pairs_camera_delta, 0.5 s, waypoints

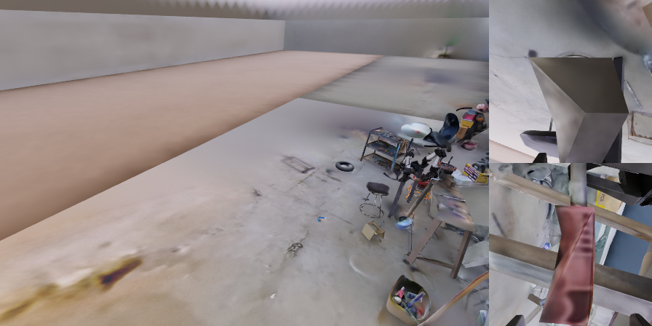R 2457 206 3515, 65 66 -36, 42 -72 -56, 70. L 2591 253 3545, -49 69 53, 16 67 -72, 29. Camera 2513, 0 -87 -49

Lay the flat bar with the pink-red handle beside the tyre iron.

R: position x=+19 y=+18 z=-4 rotation rx=+0.1 ry=+2.1 rz=-1.5 grip=+1 | L: position x=+1 y=+1 z=+1 rotation rx=+0.0 ry=+0.1 rz=-0.1 grip=-28
